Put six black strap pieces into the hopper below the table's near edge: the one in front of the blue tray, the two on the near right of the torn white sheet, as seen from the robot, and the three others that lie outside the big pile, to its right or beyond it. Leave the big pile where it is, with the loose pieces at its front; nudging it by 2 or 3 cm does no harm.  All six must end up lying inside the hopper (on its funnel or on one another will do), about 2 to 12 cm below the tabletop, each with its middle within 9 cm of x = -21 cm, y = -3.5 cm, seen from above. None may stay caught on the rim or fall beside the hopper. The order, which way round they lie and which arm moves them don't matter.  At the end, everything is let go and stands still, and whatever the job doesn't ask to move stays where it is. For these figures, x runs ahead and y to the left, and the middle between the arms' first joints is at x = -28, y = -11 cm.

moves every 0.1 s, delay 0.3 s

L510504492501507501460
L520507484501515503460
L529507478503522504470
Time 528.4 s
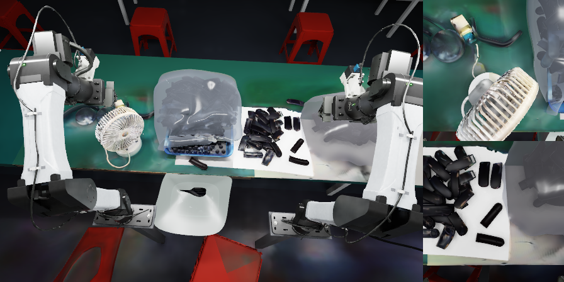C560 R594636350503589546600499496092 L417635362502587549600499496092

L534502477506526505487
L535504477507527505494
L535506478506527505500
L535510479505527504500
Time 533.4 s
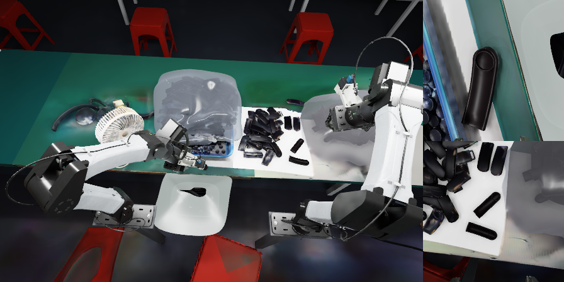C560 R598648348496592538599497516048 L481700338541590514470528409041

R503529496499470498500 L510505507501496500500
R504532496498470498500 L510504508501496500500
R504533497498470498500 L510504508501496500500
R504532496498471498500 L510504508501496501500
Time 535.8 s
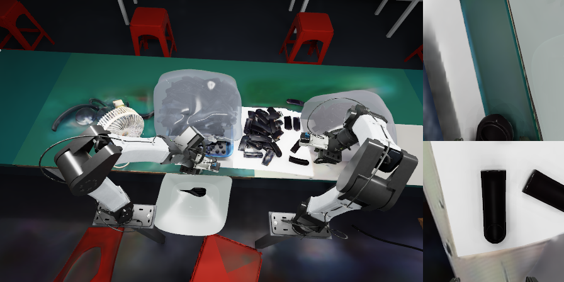C560 R601694342480598506527500596048 L494709339543589514473528408041

R496505498 L498503502
R496505498 L498503502
R496505498 L498503502
R496504499 L498503502
R498502499 L498503502
R499501500 L498503502
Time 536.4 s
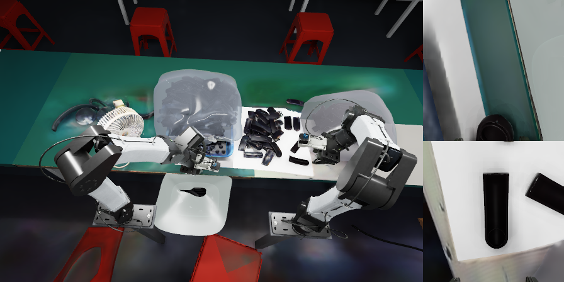C560 R600695342480598505526501597048 L494709339543589514473528408041

L498503502
L498503502
L498503502
L498503502
L498503502500499502495
L498503502500499502495
L497502502501499502490
L497502502501499502490
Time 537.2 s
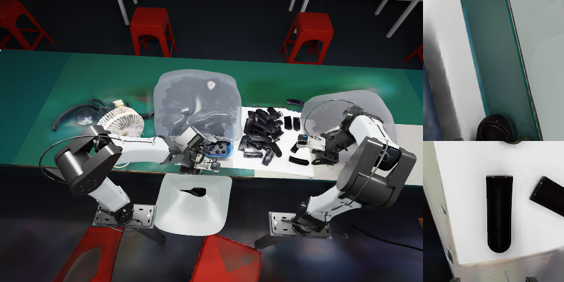C560 R600695342479598504525501597048 L494709339542589514473527408038

L497502502501499501490
L497501503501499501490
L497501502501499501490
L497501502501499501495
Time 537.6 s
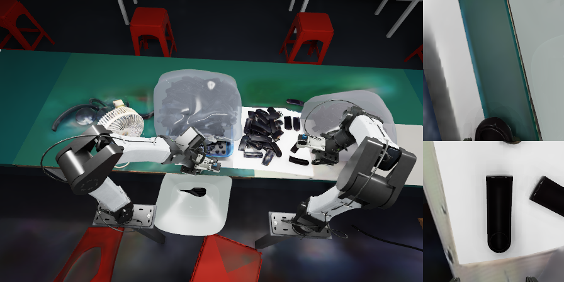C560 R600695342479598504525501597048 L494710339542590514473527408028

L497501503501499501495
L497501502501499501495
L497501502501499501505
L497501502
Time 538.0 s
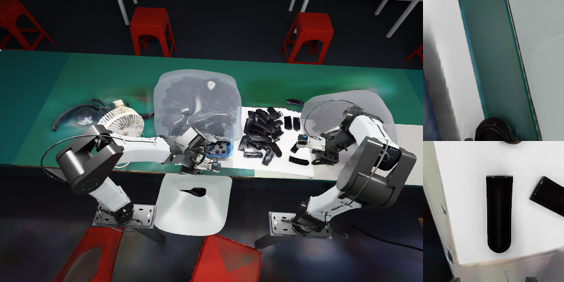C560 R600695342479598504525501597048 L494710339542590514473527408028

L497501502
L497501501
L498501501
L498501501
L498501500
L498501500
L497501500
L497501500
L498501500
L498501500
L493490498
L488479495
L483469487499499501500
L486461482499499497500
L494461483499499494500
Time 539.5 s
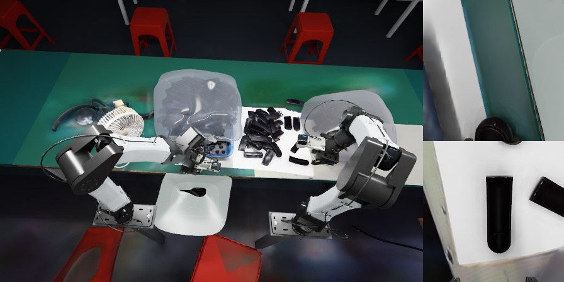C560 R599695342479598504525501597048 L491710338537592515473526407027

R498506501 L496473474498498494500
R496512502 L496485465496497495500
R494515502 L494492456494496496500
R492517501 L495500457493495497500
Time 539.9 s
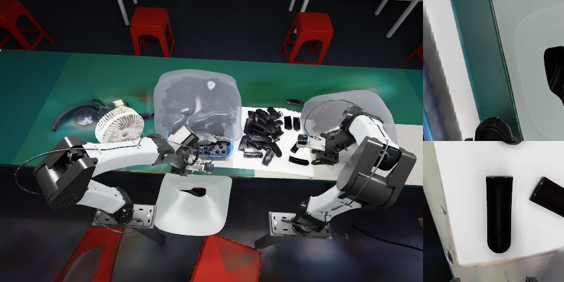C560 R599696342479598505525500597048 L483701332533593515474524406027

R491519502 L496507459493494497500
R490520501 L496512460493493497500
R490518500499503500500 L499519468493493497500
R491514500499503500500 L504520479494493496500
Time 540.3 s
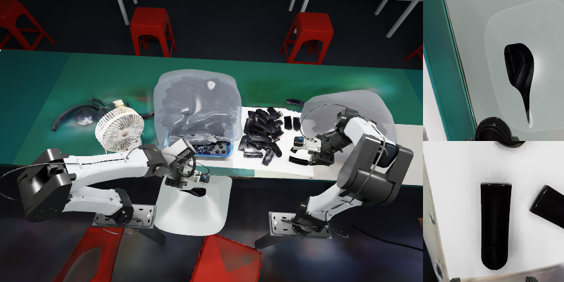C560 R597703344480598505522500597048 L479704319529595512476520405027

R492511500499504500500 L505520484494494497500
R494509500498504500500 L503519485493496498500
R496506499498504500500 L504510488494497497500
R497505500499503500500 L505508490495499497500
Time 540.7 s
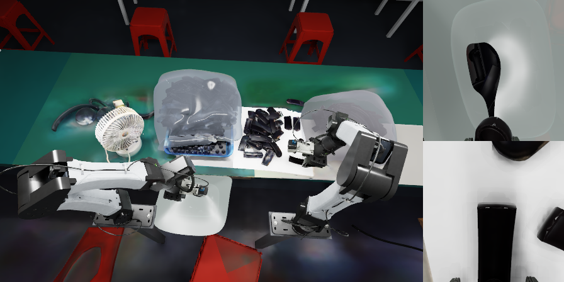C560 R594708344480598505522499598048 L478712313528595512481517403027

R498504501 L508506492496500496500
R498504501 L507507492496500496500
R498504500499503500500 L506506491496501496500
R498504500499503500500 L506505491496501496500
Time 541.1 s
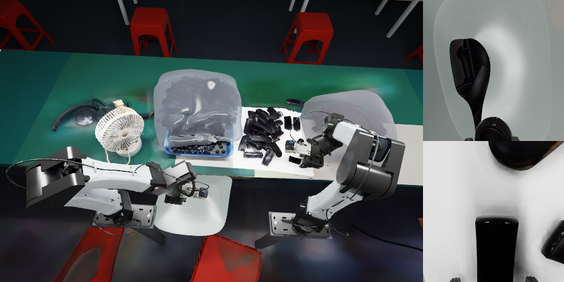C560 R593709345480598505523500597048 L478716312527596511484516402027

R498503500499503500500 L506505492496501497500
R498503500 L506505492496501497500
R498504500 L506503492496501496500
R499504500 L506500492496502496500
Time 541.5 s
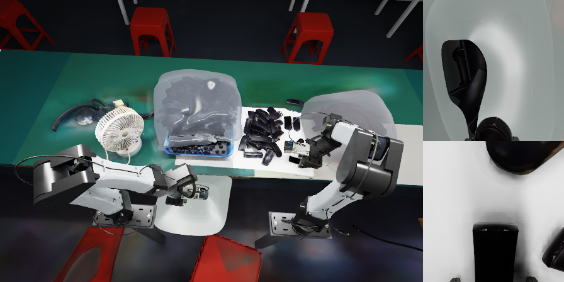C560 R593710345480598505523500597048 L478720312527596511485515402027

R499503499 L507497492496502496500
R499503499 L507496492496502496500
R499503499 L507496492496502496500
R499503499 L507496492496502496500
